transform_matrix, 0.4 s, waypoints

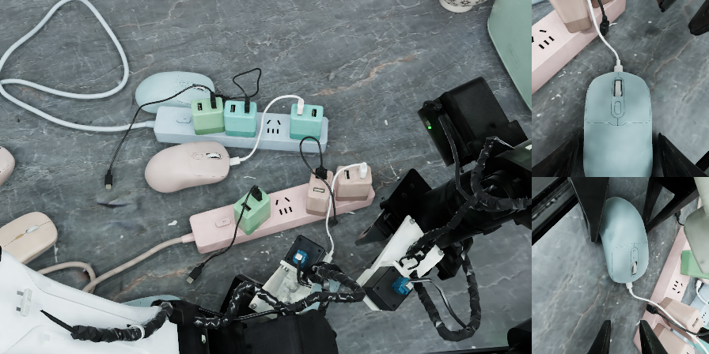R 154 -156 74, 9 53 -84, 67 59 44, 25. L 108 -61 17, 54 -43 -73, -62 -79 1, 78. Camera -119 -12 724, 50 -4 -87, -9 -100 0
right matrix: -0.735 0.672 0.088 0.154 0.606 0.594 0.530 -0.156 0.304 0.442 -0.844 0.074; gripper: 0.025
left matrix: 0.575 -0.618 0.536 0.108 -0.442 -0.786 -0.432 -0.061 0.688 0.012 -0.725 0.017; gripper: 0.078

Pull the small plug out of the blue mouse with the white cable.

right matrix: -0.734 0.673 0.090 0.153 0.608 0.592 0.528 -0.156 0.303 0.443 -0.844 0.074; gripper: 0.026
left matrix: 0.574 -0.617 0.539 0.108 -0.435 -0.787 -0.438 -0.060 0.694 0.016 -0.720 0.016; gripper: 0.024
